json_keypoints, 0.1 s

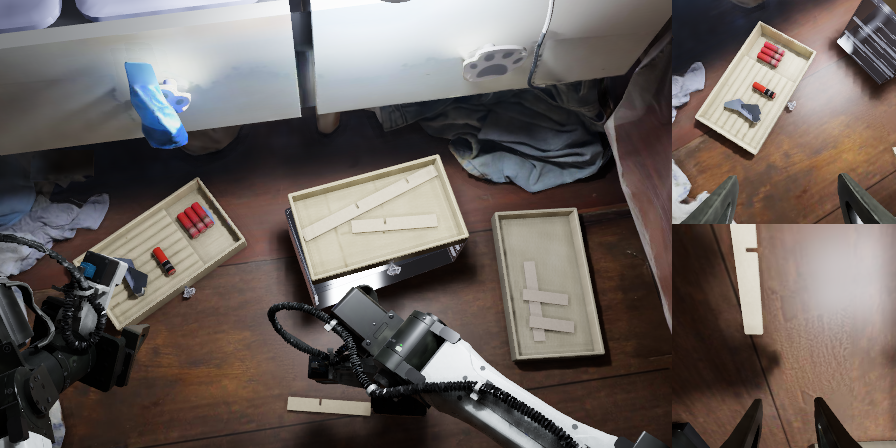R 213 -64 75, -2 1 -100, 98 -20 -2, 38. L 321 272 190, 48 -28 -83, -50 -87 0, 70. Camera 143 26 967, 32 -5 -95, -14 -99 0
{"right": {"points": [215.3, -65.2, 194.6, 184.1, -58.3, 75.3, 240.9, -69.9, 73.9]}, "left": {"points": [262.9, 305.0, 290.1, 298.6, 232.7, 190.6, 343.0, 310.6, 190.3]}}

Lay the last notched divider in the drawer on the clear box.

{"right": {"points": [210.5, -23.7, 188.7, 181.5, -16.8, 68.9, 238.1, -30.3, 68.5]}, "left": {"points": [263.0, 304.9, 289.8, 298.6, 232.1, 190.4, 343.3, 310.5, 190.0]}}
